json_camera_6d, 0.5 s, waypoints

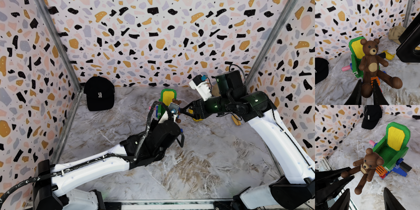R 120 16 669, -71 13 69, 65 -25 72, 50. L 42 53 686, 25 -48 84, 92 38 -6, 16. Camera 867, 3 -65 -76
{"right": {"position": [0.120, 0.016, 0.669], "rotation": [-0.266, -0.960, -0.088, 0.653, -0.247, 0.716], "gripper": 0.050}, "left": {"position": [0.042, 0.053, 0.686], "rotation": [0.292, -0.793, -0.535, 0.923, 0.379, -0.058], "gripper": 0.016}}

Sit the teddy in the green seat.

{"right": {"position": [0.120, 0.016, 0.669], "rotation": [-0.266, -0.960, -0.089, 0.653, -0.247, 0.716], "gripper": 0.049}, "left": {"position": [0.054, 0.069, 0.676], "rotation": [0.084, -0.770, -0.633, 0.971, 0.207, -0.123], "gripper": 0.000}}
